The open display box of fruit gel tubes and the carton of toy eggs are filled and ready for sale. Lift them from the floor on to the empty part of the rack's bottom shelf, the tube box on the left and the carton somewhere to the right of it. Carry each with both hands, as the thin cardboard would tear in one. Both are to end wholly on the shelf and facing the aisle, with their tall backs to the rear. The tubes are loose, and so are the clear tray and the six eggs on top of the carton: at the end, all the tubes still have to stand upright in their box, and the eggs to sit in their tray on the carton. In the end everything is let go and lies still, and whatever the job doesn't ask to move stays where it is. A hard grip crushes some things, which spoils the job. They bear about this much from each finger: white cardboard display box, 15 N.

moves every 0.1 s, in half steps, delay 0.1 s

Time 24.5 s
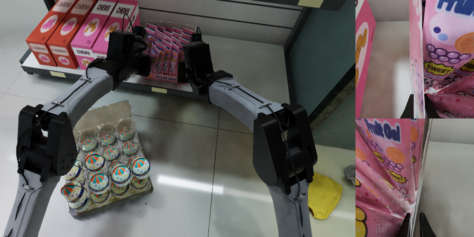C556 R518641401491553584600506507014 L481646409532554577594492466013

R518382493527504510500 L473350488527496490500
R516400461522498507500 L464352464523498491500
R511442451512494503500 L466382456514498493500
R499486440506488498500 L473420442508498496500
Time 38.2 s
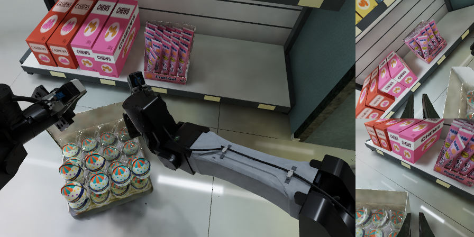C556 R480627343465548581591498540012 L449612345551521583562558447013

R492496494502512504500
R494488496504510506500
R494488496504510504500
R492490496504508504500
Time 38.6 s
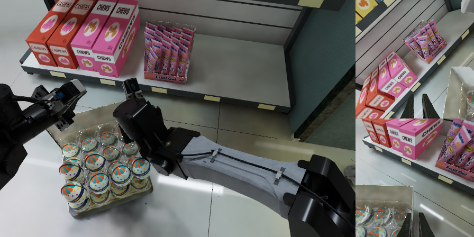C556 R478628342467548581592499538012 L449612345551521583562558447013

R490492495502508504500
R494490498502508504500
R500486500502506504500
R504484502504506504500
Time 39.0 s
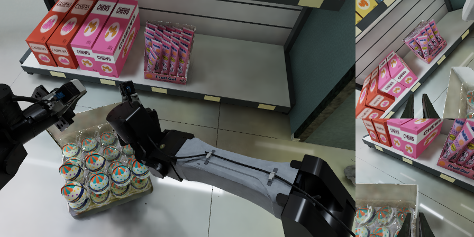C556 R476629341468548581593498537012 L449612345551521583562558447013

R504484502504506504500
R504484502504506504500
R502484502504504504500
R502486502
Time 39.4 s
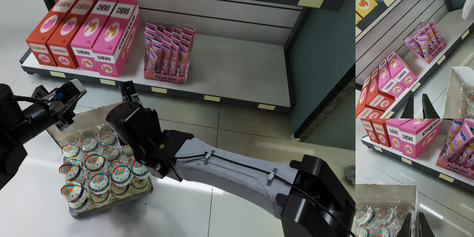C556 R477629341469548582593498536012 L449612345551521583562558447013

R502486502
R500488500
R500488500
R500488500
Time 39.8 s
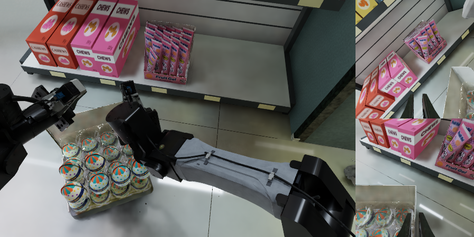C556 R477628341470547583594499535012 L449612345551521583562558447013

R500490500
R500490498
R500492498
R500492498
R500492498
R502492500
R502492500
R502494500
hold
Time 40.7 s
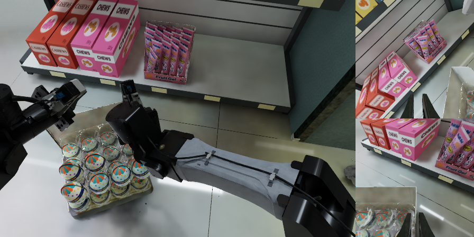C556 R477627341469546583594499535012 L449612345551521583562558447013

hold
hold
hold
R500502500500500500525 L498500498504504502540
R500502500500500500525 L496500494508506506540
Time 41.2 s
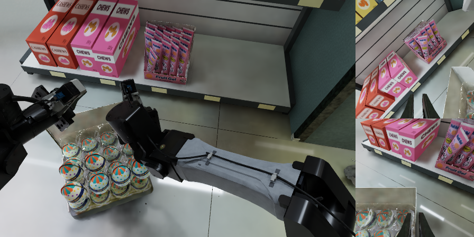C556 R477627341469546583594499535025 L449612345551521583562558447033

R498508504500500500513 L491502483515512515537
R498514506 L487502475523518523519
R495532514 L488496467528524528509
R495552520 L492494463532528532500
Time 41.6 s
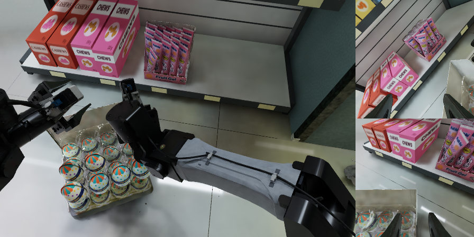C556 R476625342468544584594502535037 L446614343553520582554566448071

R493576524494500494500 L494494462534530534500
R492602528491500487500 L494496462536530534500
R496612532491500485500 L496496462536532534500
R498602530491500487500 L498496462534530532500
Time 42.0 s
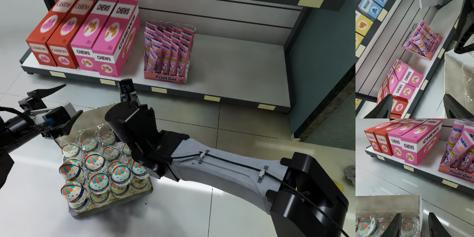C556 R473630345467542585594503535037 L443614338560517578537581454071

R501584522493498490500 L502494468527526526500
R501572518493498490500 L500496468527524526500
R503568514493498490500 L498498468527524526500
R505568512493498490500 L498500470523522523500
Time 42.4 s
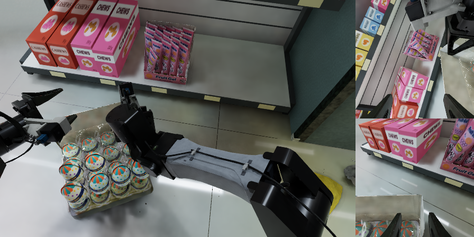C556 R472635347468542585594503534037 L441613335565515574522590462071

R505562510493498490500 L500502472521522519500
R508560508491498489500 L500500474521520519500
R508560506491498489500 L500502474519518519500
R508560508491498489500 L499500476517516517500
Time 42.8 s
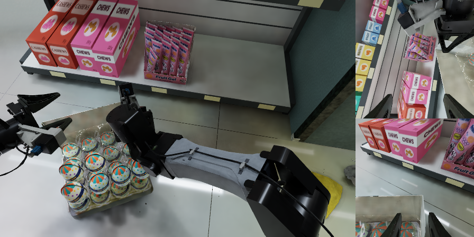C556 R472635348467542585594503535037 L440614332569516571511594468071

R508558506493498490500 L499498480517516515500
R508550504493500490500 L499498482515516513500
R504530500496500494500 L501496486512512509500
R504518498 L503492490510510505500
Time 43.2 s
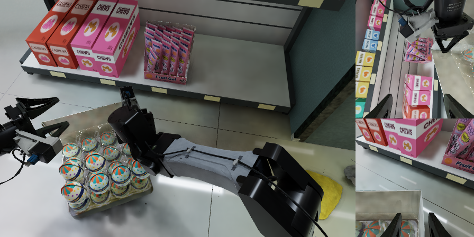C556 R472641349468545583594501535037 L439615329572516568503596473071

R504512498 L502492492506506502500
R504510498 L500492494504504500500
R504508498 L500492494
R502506498 L500494496
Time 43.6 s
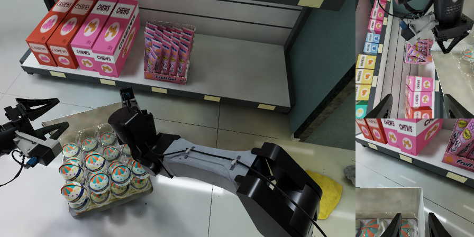C556 R473642348469546583594500535037 L439614329572516567502597475071

R502504500 L500494496
L500496498
hold
hold
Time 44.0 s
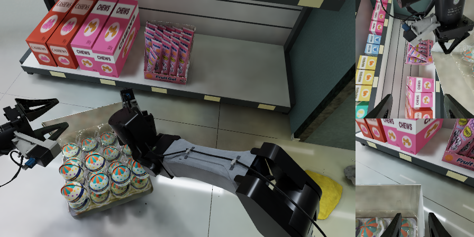C556 R473642348469546583594500535037 L440614329573515566502597475071

hold
hold
R506500502500500500462
R510500503500500500462
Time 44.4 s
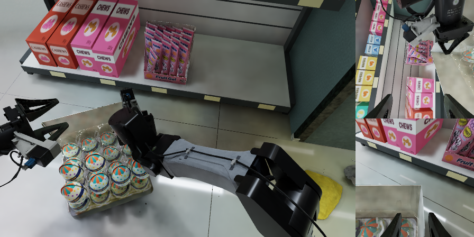C556 R473642348469546583594500535014 L440614328573515566502597475071

R508498502500500500487
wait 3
R504498500
R506498502
R514498507498502500498
R521498513
R533498522498506500498
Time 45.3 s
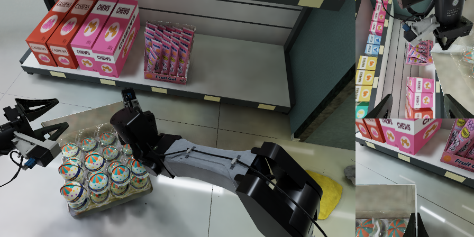C556 R474642349469546583594500535003 L440614328573515566502597475071

R544498531498508500498
R560498542498514500498
R573498548500518500498
R585498555500522500498
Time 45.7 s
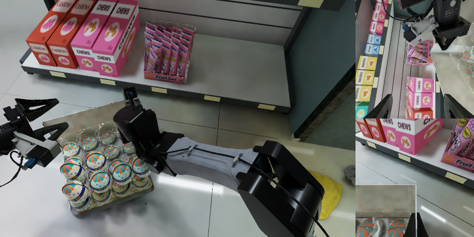C556 R476643352468546583593500536002 L440614328573515566502597475071

R591498557500524500498
R595496556498526498498
R593496553498526498498
R593494549498526500498
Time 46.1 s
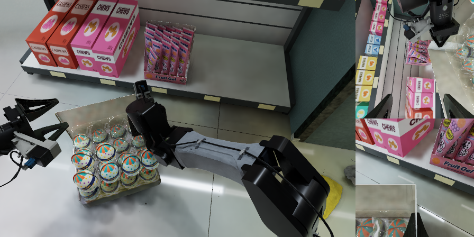C556 R483643357472546584595500532002 L440614328573515566502597475071

R593494547500526500498
R596492546500526500498
R594492544500526500498
R582492537500524500498
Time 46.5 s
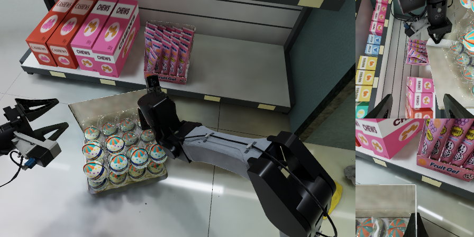C556 R490643362476546585596500527002 L440614329573515566502597475071

R576490532500524500498
R570490528500522500498
R571490526500522500498
R569490526500522500498
